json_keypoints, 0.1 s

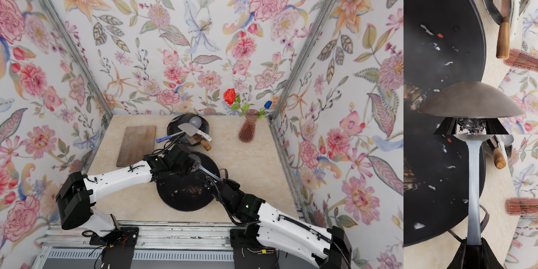R 202 -176 133, 78 9 -62, 59 -43 68, 20. L 282 -28 155, 50 -46 -74, 60 -43 67, 33. Camera -124 -72 875, 64 0 -77, 1 -100 1
{"right": {"points": [108.5, -186.7, 207.5, 190.1, -167.6, 119.3, 213.8, -184.7, 146.6]}, "left": {"points": [222.3, 26.6, 243.6, 297.9, -39.7, 173.0, 266.2, -17.0, 137.5]}}

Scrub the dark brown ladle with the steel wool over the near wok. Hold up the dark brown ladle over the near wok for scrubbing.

{"right": {"points": [108.1, -186.0, 206.9, 194.5, -169.7, 124.7, 206.7, -178.0, 138.2]}, "left": {"points": [223.9, 35.2, 238.9, 290.7, -21.0, 155.9, 278.6, -12.1, 142.7]}}
